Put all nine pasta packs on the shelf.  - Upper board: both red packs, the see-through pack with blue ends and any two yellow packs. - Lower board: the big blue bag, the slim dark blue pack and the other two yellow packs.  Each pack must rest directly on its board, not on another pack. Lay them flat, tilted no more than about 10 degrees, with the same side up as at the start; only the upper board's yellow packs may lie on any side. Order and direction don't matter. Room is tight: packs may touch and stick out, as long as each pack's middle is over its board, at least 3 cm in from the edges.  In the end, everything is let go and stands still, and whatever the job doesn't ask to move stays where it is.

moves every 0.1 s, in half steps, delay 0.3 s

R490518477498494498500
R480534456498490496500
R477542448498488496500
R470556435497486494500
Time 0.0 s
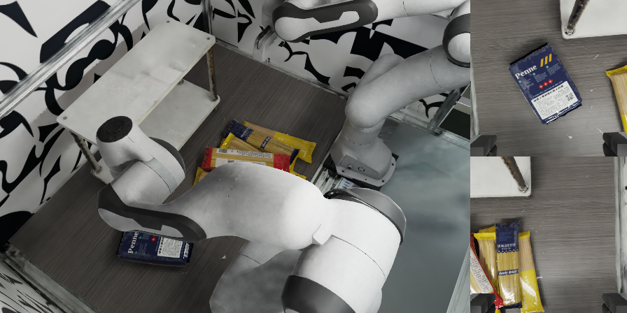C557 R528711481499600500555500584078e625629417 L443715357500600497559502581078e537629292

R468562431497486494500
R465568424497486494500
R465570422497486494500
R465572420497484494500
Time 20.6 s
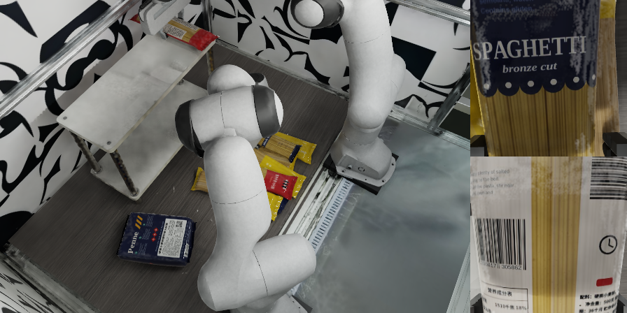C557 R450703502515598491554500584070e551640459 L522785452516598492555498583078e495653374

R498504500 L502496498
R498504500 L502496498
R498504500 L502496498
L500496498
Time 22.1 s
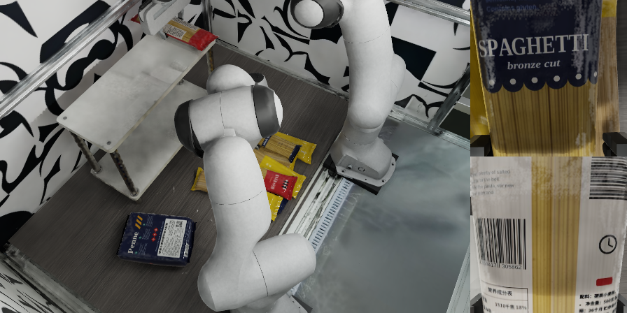C557 R450703502515598491554500584070e551640460 L522784451516598492555497583076e495653373

L500500500500500500494
L500500500500500500489
L500500500500500500494
L500500500500500500494
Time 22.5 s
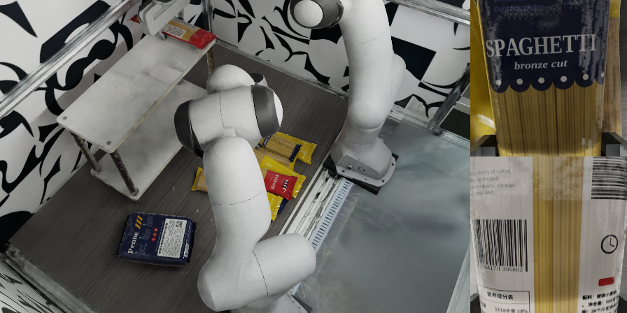C557 R449704502514599491554500584077e551641460 L522784451516598492555498584065e495653373

L500500500500500500494
L500500500500500500504
hold
hold
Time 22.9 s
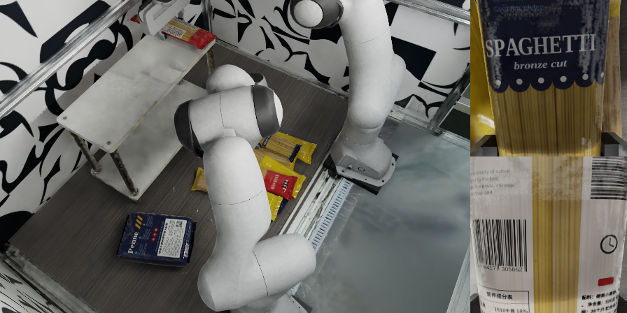C557 R449704502514599491554500584077e551641460 L522784451517598492555498584063e495653373

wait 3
L500470500
L500440500
L500428500
L491408491
L482396482
L476392474
L465394463
L460396454500500504500
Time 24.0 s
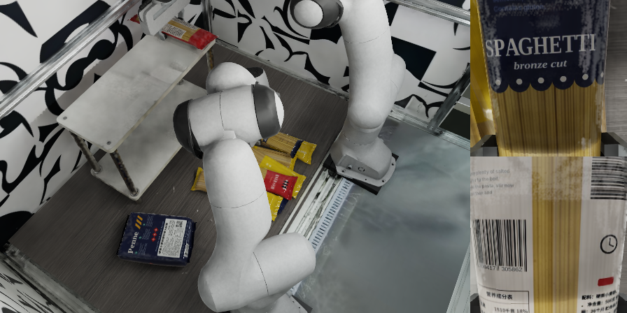C557 R449704502514599491554500584077e551641460 L522777451517598491554498584063e495649370

L457400448
L464418454
R496466504 L457402446502498504500
R489432507 L450386437
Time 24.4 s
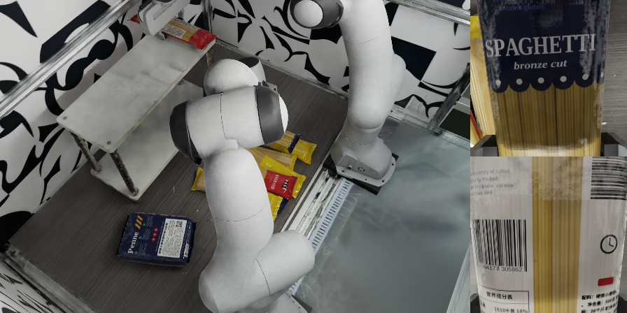C557 R449704502514599491554500584077e551641460 L518764447518598491554498584063e496641361

R509406495 L441364428502498504500
R532386479 L433348419501498506500
R538406478 L450380439503500508500
R562430462 L461396446503500508500
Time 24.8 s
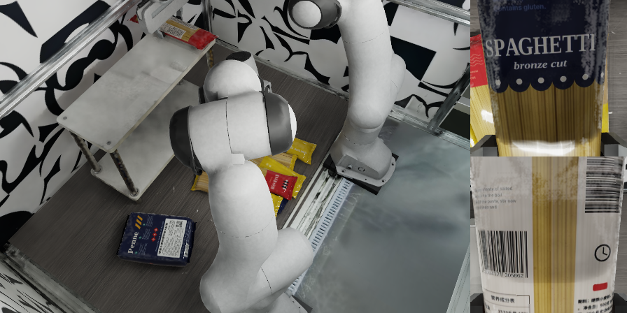C557 R448702503513599491554501584077e550641460 L512753440518598489554499584063e499633350

R583452452 L471410451503500506500
R602468439 L470412453
R600474445 L471424463
R606476442 L467416463506500505500
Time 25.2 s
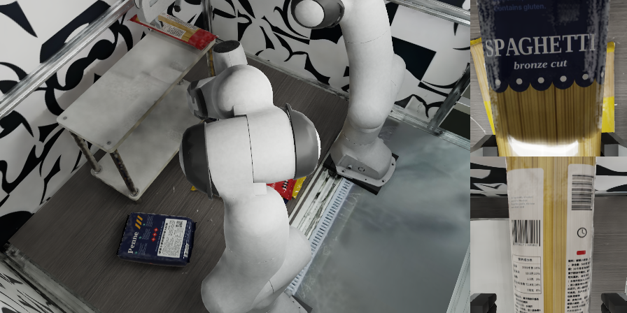C557 R449692501512599491554501584077e552639459 L504736431516598489553501585063e506626334

R612478438 L465410463506500505500
R619480435 L464402458506500503500
R606480442 L469414465506500503500
R610480440 L469410463506500503500
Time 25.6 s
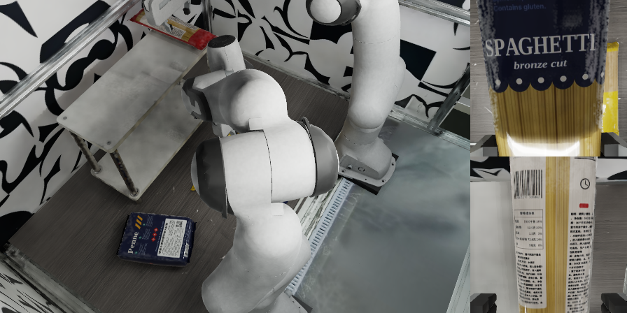C557 R457691495514598490554501584077e560633454 L501728425516598488553502585063e511623326

R612482440 L470408461506500505500
R619486435 L468402457506500503500
R604486444 L471414465508500503500
R604494440 L469412465508500503500
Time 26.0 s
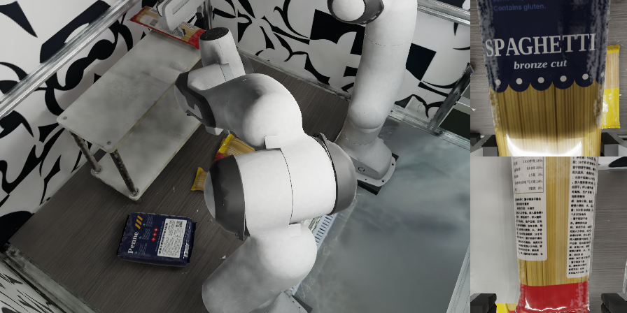C557 R468690489515598490553501584077e570628449 L497717420515598488553502585063e516622317

R602502438 L465410463508502503500
R607510432504498502500 L462404460506502503500
R594508441 L465416468506500503500
R584524440 L450418475506500503500
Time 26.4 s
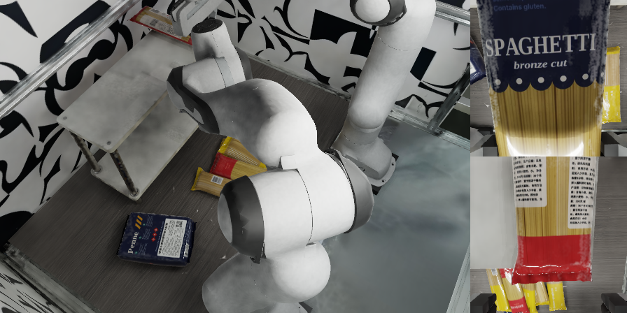C557 R478690482515598489554501584077e580624443 L493707414514598488553502585063e521623310

R576540439504496504500 L435420482506500503500
R571556434504494504500 L419418484
R562548444504496502500 L427430491
R557552445504494502500 L416442498
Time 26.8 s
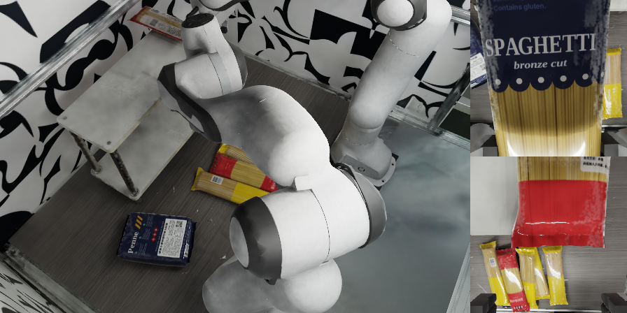C557 R486693475514598490553501585077e589622438 L489698408514598490554501584063e524623304

R553554447504494502500 L409454507501502506500
R550564444504494504500 L396460512499502506500
R547550454504494504500 L408466515
R545552452504494502500 L402472521
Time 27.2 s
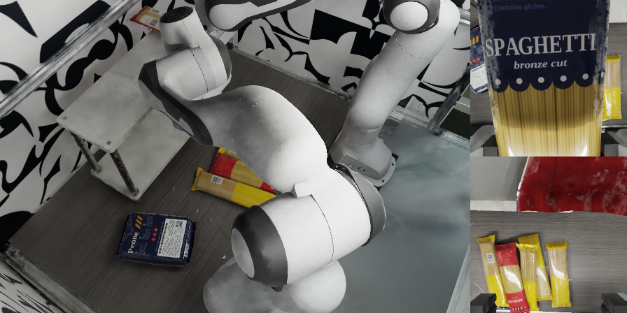C557 R490702468514599491550501586077e593622435 L480692405514599491553500585063e524623303

R543554450504494502500 L397478526
R544562444504494504500 L387480529
R541550450504496502500 L401480527
R539550448504496502500 L397480528
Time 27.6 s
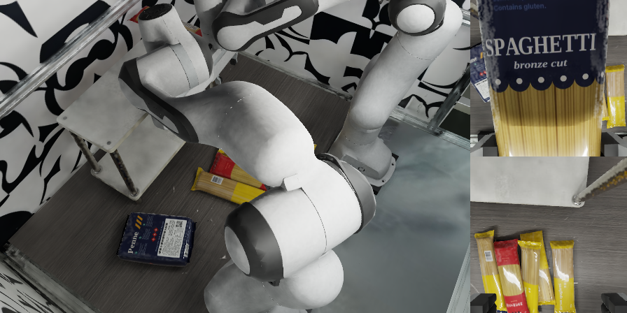C557 R492712461513599491548502588077e595622433 L469690405513599492553500585063e521623306

R537550445504496502500 L393480528
R534556439504494502500 L385478529497500506500
R533546449504496502500 L399480526
R527550446504496502500 L395480526
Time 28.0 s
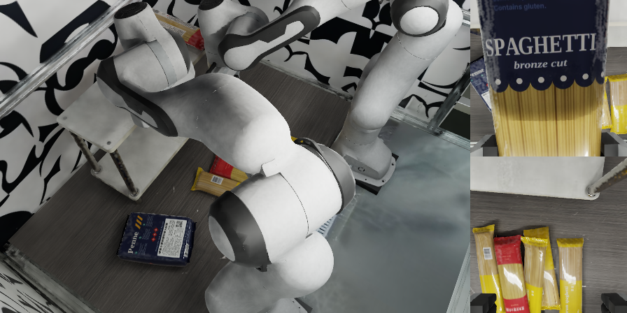C557 R494722454512599492545502589077e595622432 L457690406514599491553500584063e515622312

R524552442 L391482526
R520558436502496500500 L383482525
R519550446 L397482522
R517550443 L393482524
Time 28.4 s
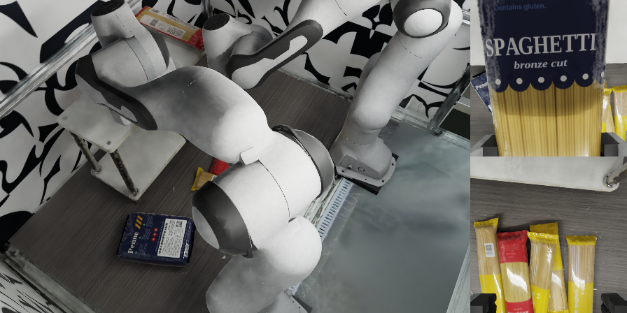C557 R496730446510599493544502590077e594622432 L445690408513599491553500585063e509622317

R514550441502496498500 L389484524496500504500
R512554433 L381482525495500506500
R514546443 L395484522495500506500
R512548441500496500500 L391486524496500504500
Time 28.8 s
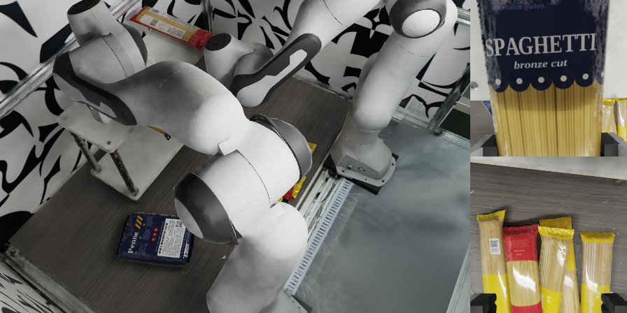C557 R496738437510599493542502591077e590622432 L433689410513599492553500585063e502623322

R510550441 L389486524496502504500
R510554435500496500500 L379484523496502504500
R511544445 L394486520495500506500
R512548443 L389486522495500506500
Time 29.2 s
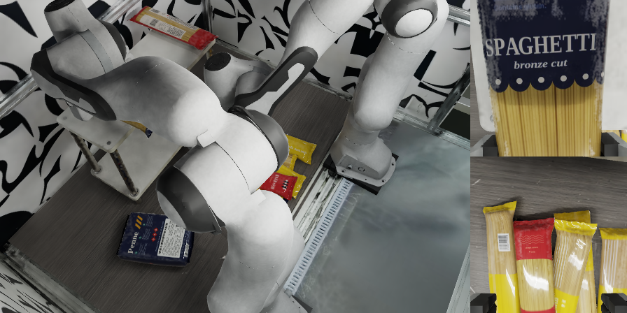C557 R495745428510599493541502591077e585623432 L421689411513599491553501585063e494625327

R510548443502496498500 L387488521495500506500
R508552438504494498500 L383488523495500506500
R507544448504494498500 L396488520495500506500
R503540452504494498500 L420490516495500506500
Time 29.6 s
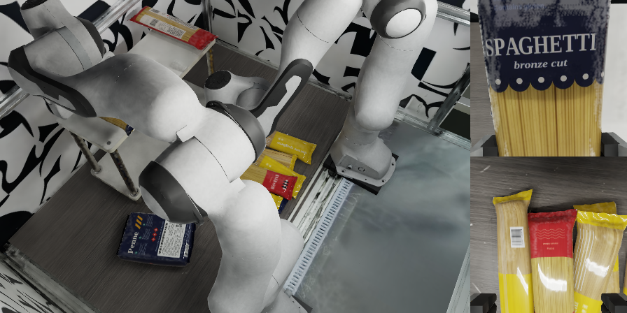C557 R495753418509599492541504591077e578624433 L409689413513599491553501585063e486628333

R500534460504494498500 L445490513495500506500
R499528466504496498500 L463488510495500506500
R499524472 L473486507495500506500
R500518478 L476486504495500506500
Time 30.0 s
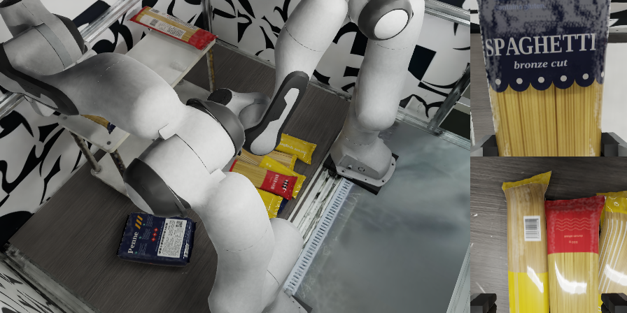C557 R496760410509599492539503592077e570626433 L398689415513599491553501585063e479633337

R502514482504494500500 L480488504497500506500
R501510486504494500500 L485490507
R503508488504494500500 L491494505
R503508488 L498498504
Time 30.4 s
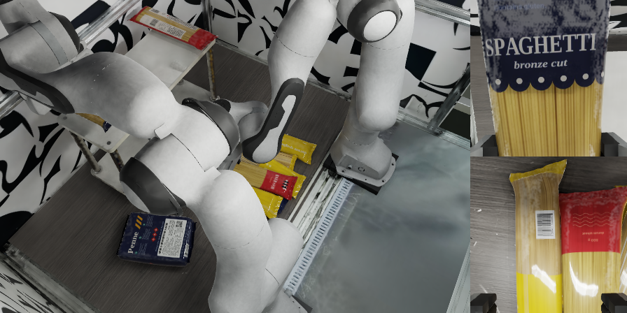C557 R495765404510599492539503592077e565629433 L395688415512599489553503584063e477634339

R503508488
R503504492
R504500496
R504498502
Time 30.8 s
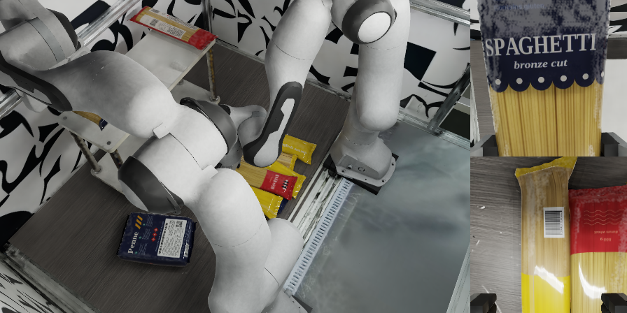C557 R495767402510599492539504592077e563630433 L394687416510599489554504584063e476635340

R503496506
R503494506
R505494507
R505494507
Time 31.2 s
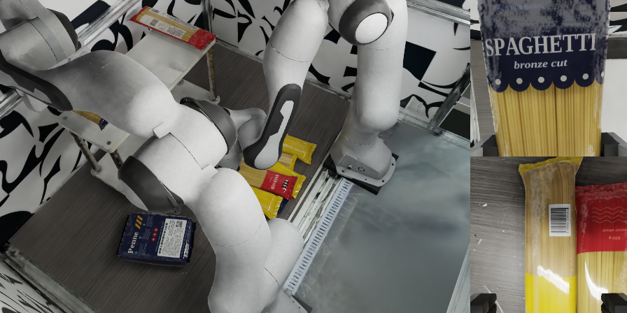C557 R495768401510599492539504592077e561630433 L394687416510599489554504584063e476635340

R505494507
R505494507
R505494507
R506494505
